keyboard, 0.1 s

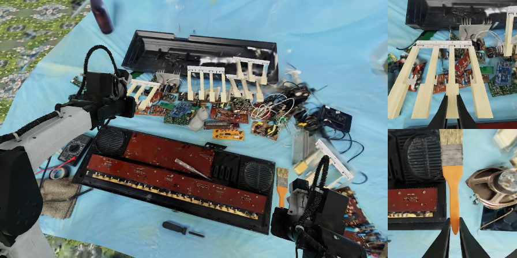R 247 619 57, 7 95 29, 96 2 -27, 16. L -223 598 436, 21 74 64, 97 -6 -24, 14. Camera 682, 0 87 49, 100 0 0

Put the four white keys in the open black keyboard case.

R> a7 r12 w2 q2 x16 L> d4 r2 s7 i1 e3 x14
